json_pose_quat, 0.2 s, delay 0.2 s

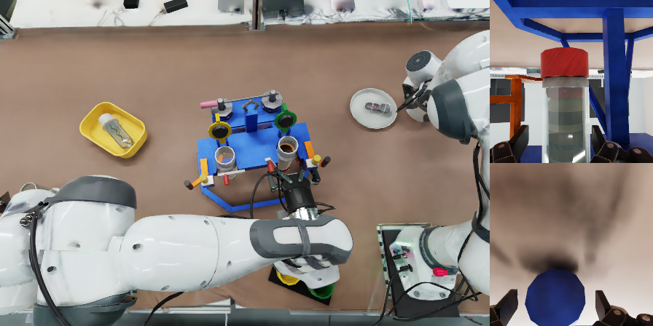R 541 -735 32, 0 -70 -71, 100 -1 1, 84. L 254 -77 214, 97 17 -20, -17 99 1, 70. Camera -14 30 934, 33 2 -94, 0 -100 -2
{"right": {"position": [0.541, -0.735, 0.032], "rotation": [0.270, 0.659, 0.649, -0.266], "gripper": 0.084}, "left": {"position": [0.254, -0.077, 0.214], "rotation": [0.631, -0.061, 0.771, 0.059], "gripper": 0.070}}

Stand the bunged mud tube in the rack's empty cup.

{"right": {"gripper": 0.085}, "left": {"position": [0.262, -0.069, 0.212], "rotation": [0.628, -0.063, 0.774, 0.055]}}
